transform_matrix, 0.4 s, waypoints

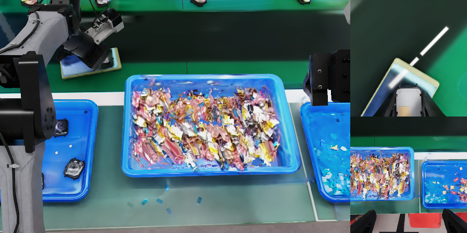R 277 -262 318, 48 -1 -88, 1 -100 2, 92. L 565 164 15, 32 -34 -88, -72 -70 1, 38. Camera 0 1 715, 48 -3 -88, -1 -100 3
right matrix: 0.877 0.013 0.480 0.277 0.019 -1.000 -0.009 -0.262 0.480 0.018 -0.877 0.318; gripper: 0.092
left matrix: 0.618 -0.716 0.324 0.565 -0.630 -0.698 -0.340 0.164 0.470 0.006 -0.883 0.015; gripper: 0.038

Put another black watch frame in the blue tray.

right matrix: 0.877 0.013 0.480 0.277 0.019 -1.000 -0.009 -0.262 0.480 0.017 -0.877 0.318
left matrix: 0.624 -0.639 0.450 0.555 -0.570 -0.766 -0.297 0.191 0.534 -0.071 -0.842 0.093; gripper: 0.000
